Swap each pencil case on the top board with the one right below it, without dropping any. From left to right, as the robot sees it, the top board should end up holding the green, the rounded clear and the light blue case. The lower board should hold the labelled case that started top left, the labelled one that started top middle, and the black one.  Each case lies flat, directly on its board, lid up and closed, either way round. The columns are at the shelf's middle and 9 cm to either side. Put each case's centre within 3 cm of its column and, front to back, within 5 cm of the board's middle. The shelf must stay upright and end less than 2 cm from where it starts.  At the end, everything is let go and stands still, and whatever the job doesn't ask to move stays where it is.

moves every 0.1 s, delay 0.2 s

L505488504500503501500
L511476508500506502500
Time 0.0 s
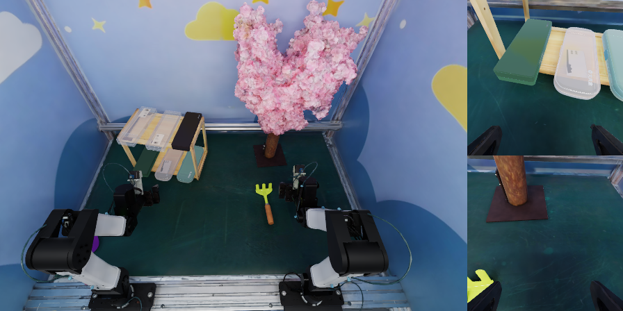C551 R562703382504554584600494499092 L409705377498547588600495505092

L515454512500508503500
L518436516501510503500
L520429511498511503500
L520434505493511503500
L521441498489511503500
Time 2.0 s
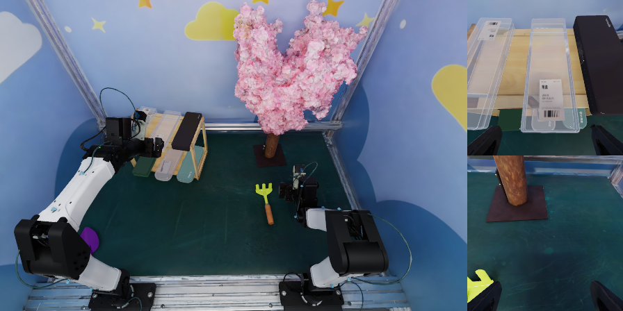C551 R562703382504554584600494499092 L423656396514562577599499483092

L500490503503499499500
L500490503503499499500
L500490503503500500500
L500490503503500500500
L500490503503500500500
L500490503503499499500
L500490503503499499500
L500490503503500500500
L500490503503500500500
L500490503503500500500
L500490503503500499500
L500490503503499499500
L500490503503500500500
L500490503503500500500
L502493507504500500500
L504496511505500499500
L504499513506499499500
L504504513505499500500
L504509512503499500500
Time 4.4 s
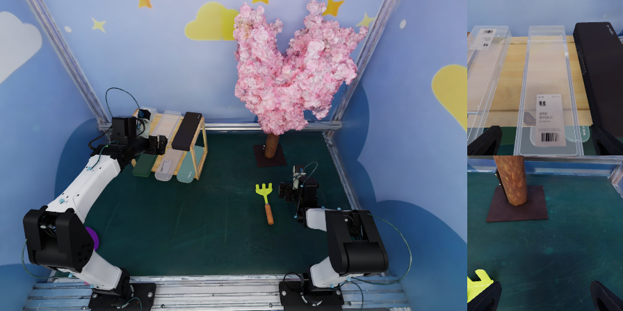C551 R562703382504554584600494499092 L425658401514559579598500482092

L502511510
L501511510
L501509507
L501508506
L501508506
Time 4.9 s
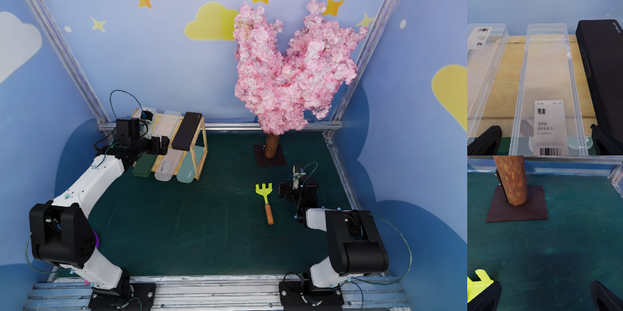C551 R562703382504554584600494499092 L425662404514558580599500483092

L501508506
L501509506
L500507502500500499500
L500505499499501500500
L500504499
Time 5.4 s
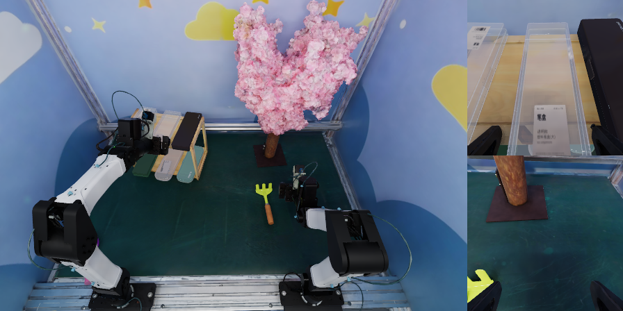C551 R562703382504554584600494499092 L425663405514558580599500483092

L500503499
L501503499
L501503499
L501503499
L501503499
L501503499
L501503499
L501503499
L501502499
L501503499
L501502499
L501502499
L500502499500500500460
L500502499500500500460
L500502500500500500460
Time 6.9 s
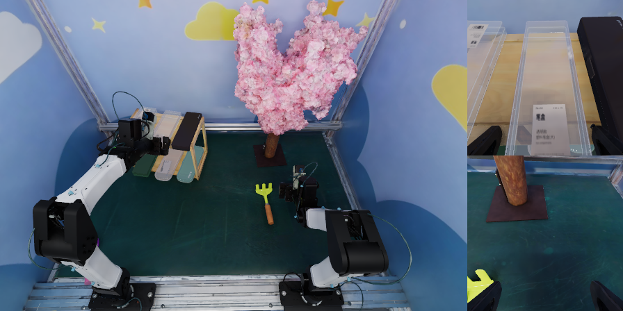C551 R562703382504554584600494499092 L426664405514558580598500483082

L500501499499500500460
L500501499500500500460
L500501499500500500460
hold
hold
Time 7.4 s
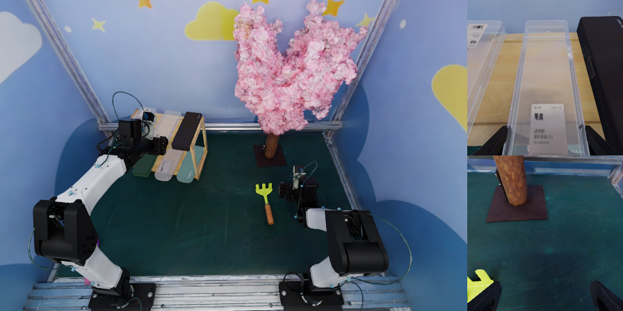C551 R562703382504554584600494499092 L426664405515558580598500483072

hold
hold
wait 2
L499502499
hold
L500502499
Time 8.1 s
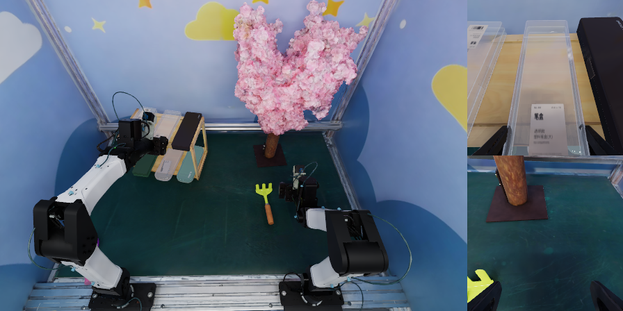C551 R562703382504554584600494499092 L426664406515557581598500482072

L500502498
L500501498
L500502499
L500502498
L498489496500500499490
L496476494501500499490
L495461489502501499490
L492445486504501499490
L475436486503500500490
L460431487502499500490
L451441491
L452458492
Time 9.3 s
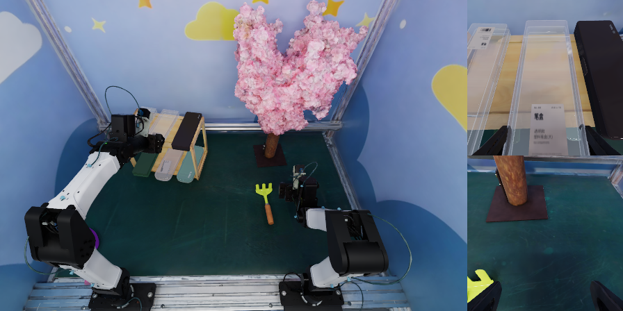C551 R562703382504554584600494499092 L422656402515561578598498482072

L460474494
L466489502502503500490
L468496512504503501490
L469505518505503501490
L479501517506503501490
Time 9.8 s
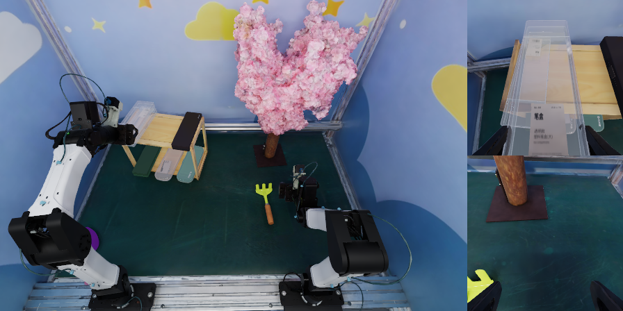C551 R562703382504554584600494499092 L402646399512562578599498486072

L489503517507504501490
L498504516508504501490
L500507516507504501490
L499505516507502501490
L498501516507502501490
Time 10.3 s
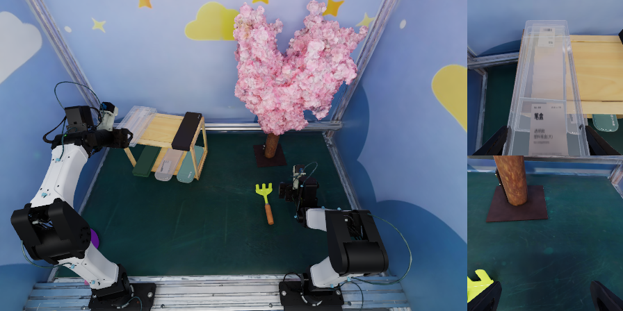C551 R562703382504554584600494499092 L396654402514563576599497485072

L499503513506501501490
L499504511505501501490
L499505509503500500490
L500505507
L500501505
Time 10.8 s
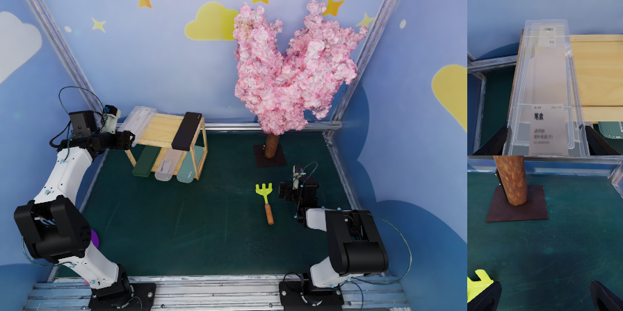C551 R562703382504554584600494499092 L396657405514560579599499483072

L499496503501499500490
L499496503
L498496503
L498496503
L498496503
L498496503
L498496503
L498496503
L498497503
L498497503
L498497502
L498496502
L498496502
L498496502
L499496502501499500521
L499497502501499500521
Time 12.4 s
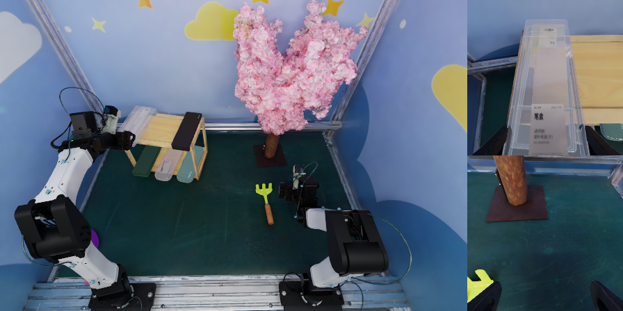C551 R562703382504554584600494499092 L396657405514559579599499483072

L499496502501499500519
L499497502
L499497502
L499497502
L499494496
L498492489500500498500
L498487484501501499500
L499481479503501499500
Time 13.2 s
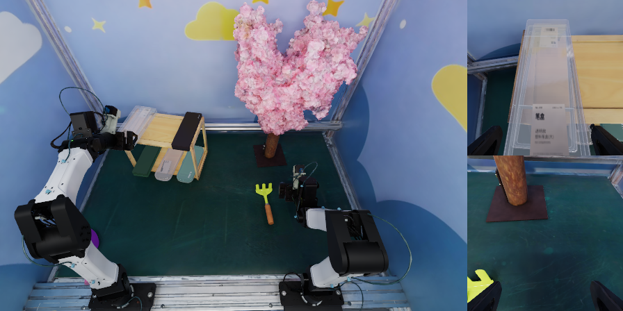C551 R562703382504554584600494499092 L396658405513559579599499484091

L498472469506500500500
L498470460508500501500
L503485455508498501500
L507501455507496501500
L508508467506496500500
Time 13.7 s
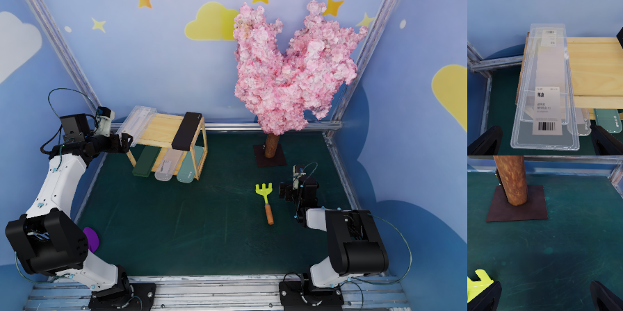C551 R562703382504554584600494499092 L395651394512556582599500486091

L509515482505497500500
L512520493505499500500
L516530495504500500500
L511518496504500500500
L510515500506500500500
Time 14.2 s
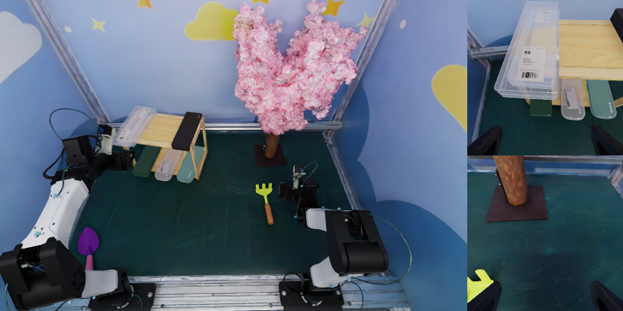C551 R562703382504554584600494499092 L399661384510556582599499489091

L512513504507500501500
L517524504506501500500
L514520503505501500500
L512522505505501500500
L513526506505501501500
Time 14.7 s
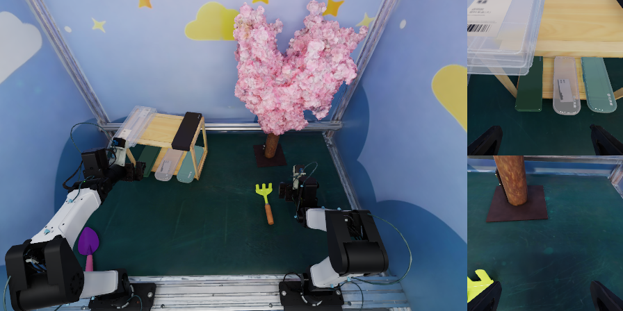C551 R562703382504554584600494499092 L405673383513557582599498486091

L517535505503502501500
L513529504503501500500
L512526504504501500500
L514524505506501500500
L517529504505502500500
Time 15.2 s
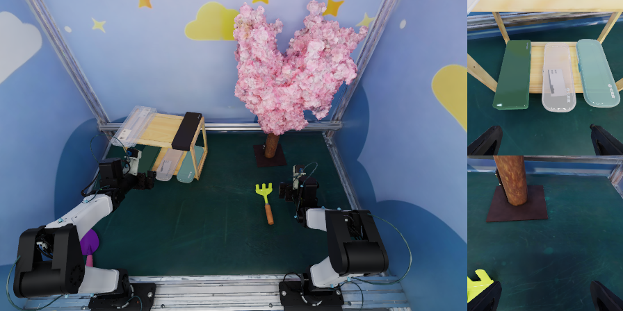C551 R562703382504554584600494499092 L412688384515557581599498483091

L512520503505501500500
L507515505506500500500
L506510507507499501500
L507513506505500501500
L506515503504500500500
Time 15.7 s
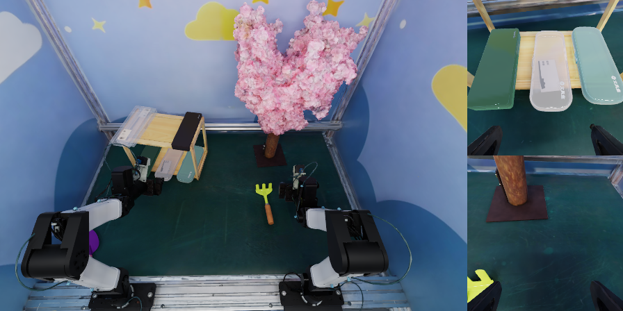C551 R562703382504554584600494499092 L416698385517556581598498481091

L503508502504500500500
L502505503504499500500
L502504504504500500500
L503506504503500500500
L502507504
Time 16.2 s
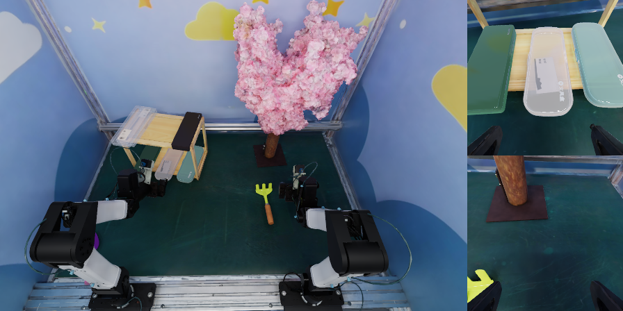C551 R562703382504554584600494499092 L418703386517555582598499480091

L502506504
L501500503503500500500
L501495502503501500500
L501493502504501500500
L501494502503501500500
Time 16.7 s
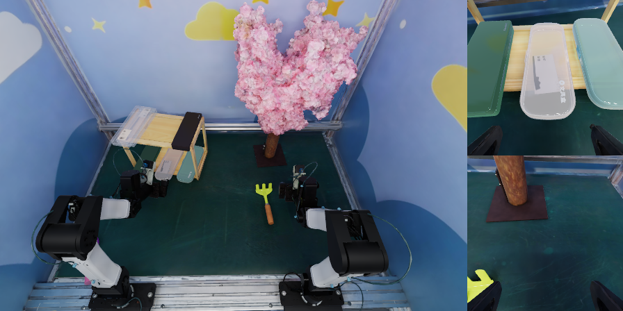C551 R562703382504554584600494499092 L419706388517555582598499480091

L501494502503501500500
L501494501503501500500
L501494501503501500500
L501494501
L501494501
L501494501
L502495501
L502496500
L502497499
L501498499
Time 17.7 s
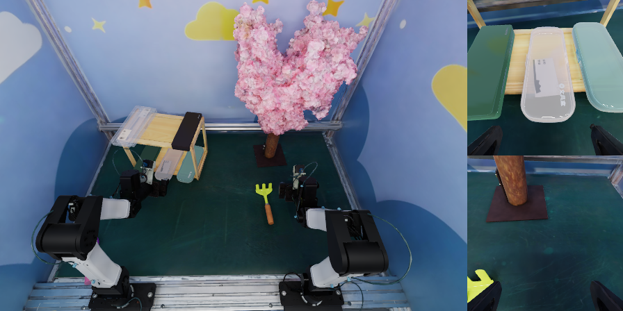C551 R562703382504554584600494499092 L419705388517553583598499480091

L501499499
L501499499
L501499499
L501499498
L501499498
L501499498
L501499498
L501500498
hold
L502498508502499501500
L503496518504499501500
L503500524504498500500
L503505527503498500500
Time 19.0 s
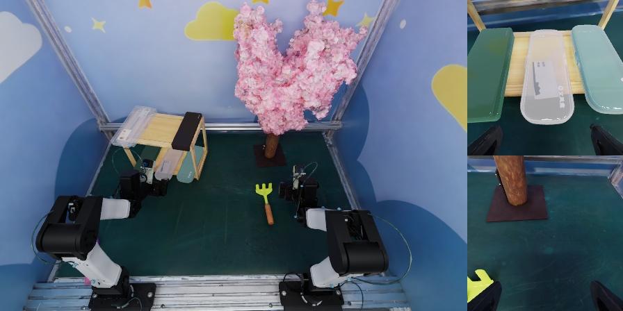C551 R562703382504554584600494499092 L419704389518552584598499479091

L502510525
L501511523
L500507517
L500507515
L501507514
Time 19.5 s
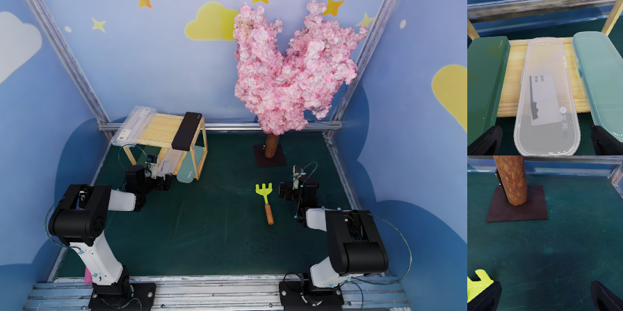C551 R562703382504554584600494499092 L421706397519550585598500478091

L501507513
L500507511
L499507510
L499508506
L498510502497498500500
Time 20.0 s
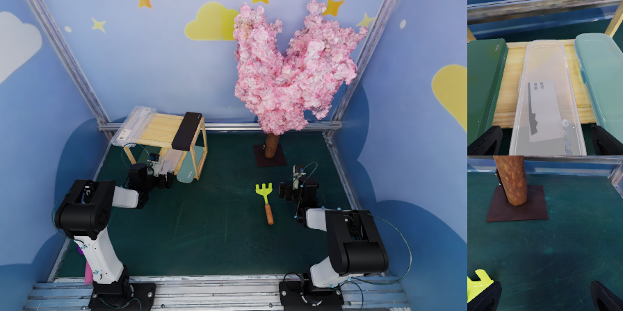C551 R562703382504554584600494499092 L422708401519549585598501478091

L498511498496499500500
L498513496495499500500
L498513496495499500500
L498513496495499500500
L498512497496498500500
L498512497496499500500
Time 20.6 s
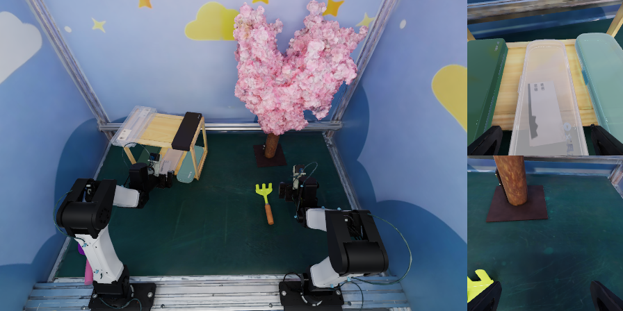C551 R562703382504554584600494499092 L422708401518549585598501479091

L498512497496499500500
L498512497496499500500
L499512497496499500500
L499512497496499500500
L499512497496499500500
L498512497496499500500
L498512497496499500500
L499510497496499500500
L499507498
L499506498
L498505499
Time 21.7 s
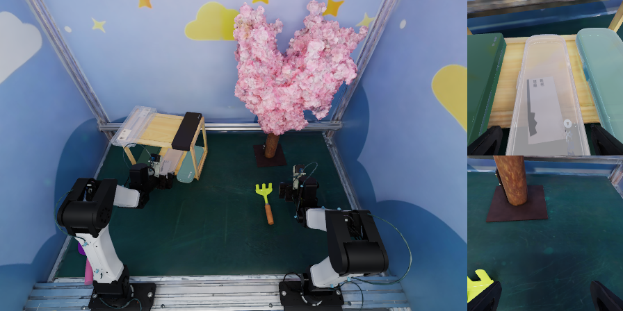C551 R562703382504554584600494499092 L422710401518551584598500479091

L499504499
L499504499
L499504499
L498504500
L498504500
L499504500
L499503500
L499504500
L499504500
L499503500
L499503500
L499503500499499500460
L499503500499499500460
L499503500499499500460
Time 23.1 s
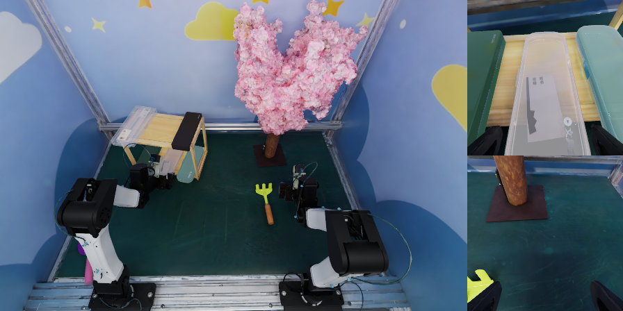C551 R562703382504554584600494499092 L422711400518552584598500478083

L498503500499499500460
L498503500499499500460
L498503500
L499503500
L499503500
L499503500
L499503500
L500503500
L500503500
L500503499
L500503499
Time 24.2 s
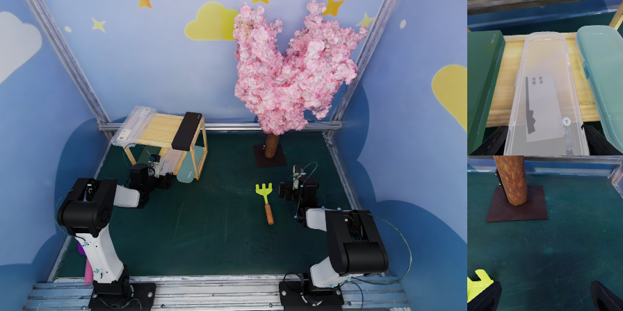C551 R562703382504554584600494499092 L422711400518551584598500479075

L500503499
L500503499
L500503499
L500503499
L500496494
L499490489499500499490
L498476482500500498490
L496462476502500497490
L493448466503500499490
L491438460504501500490
L492444457502501500490
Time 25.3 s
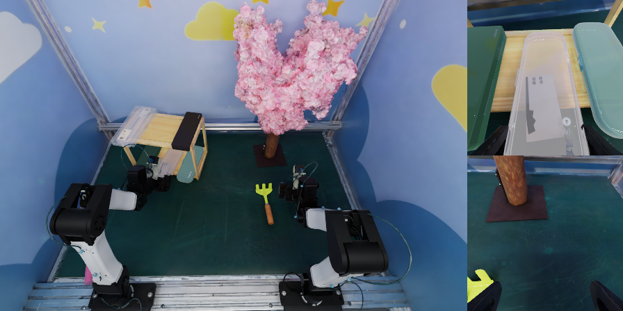C551 R562703382504554584600494499092 L421707394518554582598499479075

L493458456499502500490
L495476455495502501490
L496491463494502501490
L497491463494502501490
L496486461496502501490
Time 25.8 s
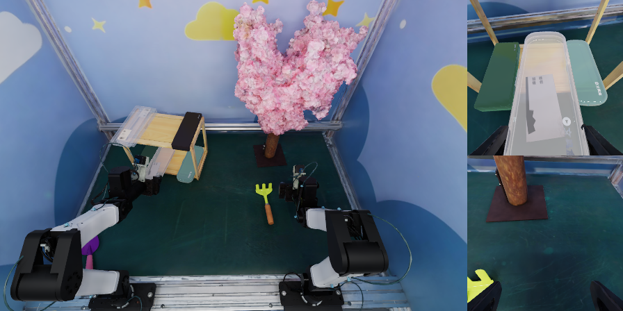C551 R562703382504554584600494499092 L418689379518553583598498480075

L495480456497502502490
L497481465
L497476459499502501490
L496471449
L497452447503501500490
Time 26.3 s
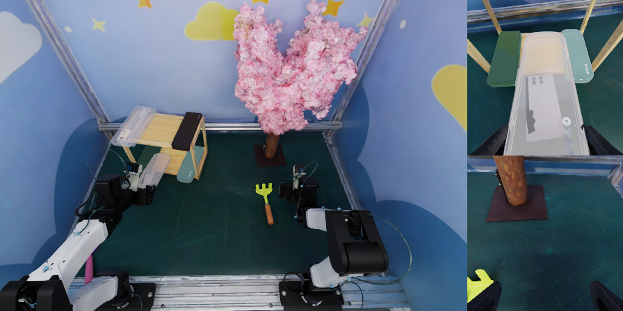C551 R562703382504554584600494499092 L417683365517558580598498480075

L500435453509502499490
L504426480513502498490
L506425500514502497490
L508441520511502498490
L509457532508502498490
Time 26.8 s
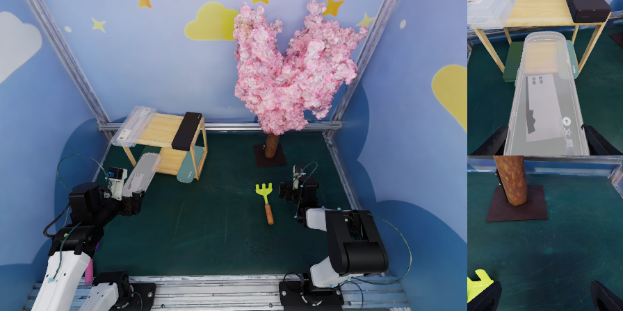C551 R562703382504554584600494499092 L416663351516551584598499481075

L509465537507501498490
L505466531510500499490
L505462533512499500490
L506459538514499500490
L508460546513500500490
